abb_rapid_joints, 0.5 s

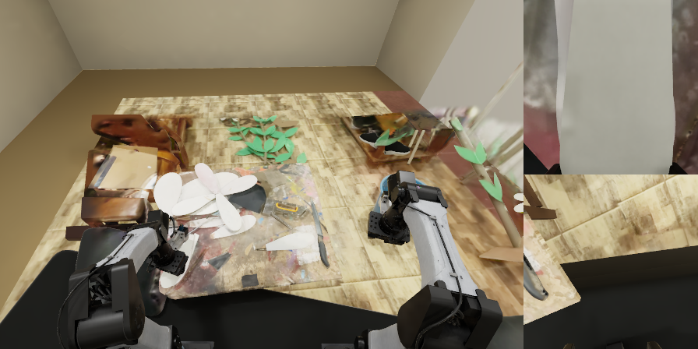R joints -13 89 84 -78 1 4, 286 -330 179, 11 -4 -99, -30 -95 1, 44. L joints 13 91 51 -50 0 30, 243 319 28, -1 1 -100, -29 -96 0, 63. Camera -48 12 838, 66 1 -75, 1 -100 0
T_ROB_R: MoveAbsJ [-13.2,89.1,84.2,-78.4,1.0,3.9], vmax, fine, tool0;
T_ROB_R: g_MoveTo 43.8;
T_ROB_L: MoveAbsJ [13.0,90.8,51.0,-50.5,-0.3,29.6], vmax, fine, tool0;
T_ROB_L: g_MoveTo 63.2;

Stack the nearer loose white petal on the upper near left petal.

T_ROB_R: g_MoveTo 44.5;
T_ROB_L: MoveAbsJ [13.4,91.7,50.3,-49.5,0.0,29.5], vmax, fine, tool0;
T_ROB_L: g_MoveTo 73.4;
